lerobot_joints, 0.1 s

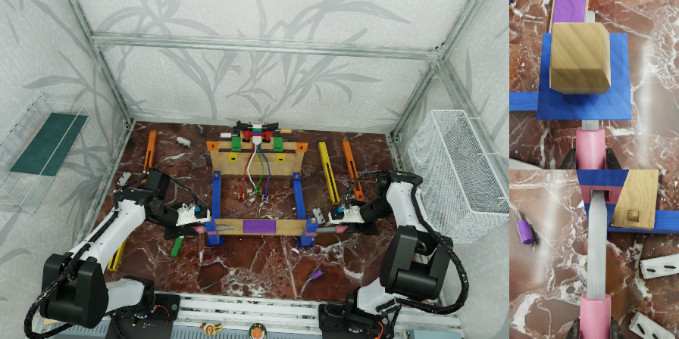R joints -13 90 66 -76 -25 -113, 237 -283 110, -7 46 -89, 99 13 -1, 20. L joints -7 70 48 -55 36 73, 204 176 113, 6 -59 -81, -99 -11 0, 21. Camera -155 -23 967, 57 3 -82, 6 -100 0
{"right_j1.pos": -12.6, "right_j2.pos": 90.2, "right_j3.pos": 65.7, "right_j4.pos": -76.3, "right_j5.pos": -25.2, "right_j6.pos": -112.7, "right_grip.pos": 22, "left_j1.pos": -7.1, "left_j2.pos": 70.0, "left_j3.pos": 47.6, "left_j4.pos": -55.5, "left_j5.pos": 35.8, "left_j6.pos": 72.9, "left_grip.pos": 22}

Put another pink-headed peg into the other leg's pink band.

{"right_j1.pos": -12.0, "right_j2.pos": 88.4, "right_j3.pos": 64.4, "right_j4.pos": -74.8, "right_j5.pos": -25.5, "right_j6.pos": -110.9, "right_grip.pos": 20, "left_j1.pos": -7.1, "left_j2.pos": 70.0, "left_j3.pos": 47.6, "left_j4.pos": -55.5, "left_j5.pos": 35.8, "left_j6.pos": 72.9, "left_grip.pos": 19}
